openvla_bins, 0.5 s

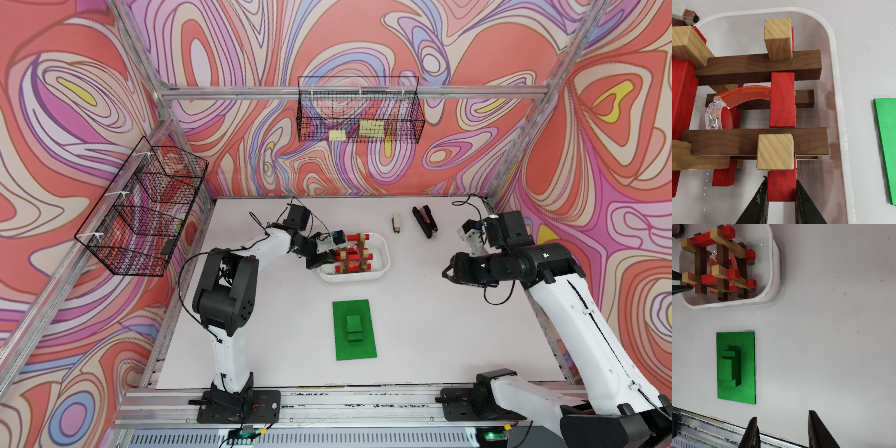R 282 122 719, -35 25 90, 93 20 30, 28. L -7 109 930, 70 35 62, 9 82 -57, 15. Camera 885, 0 -64 -77

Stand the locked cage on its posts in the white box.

128 128 128 128 128 128 81 129 128 128 130 130 128 100
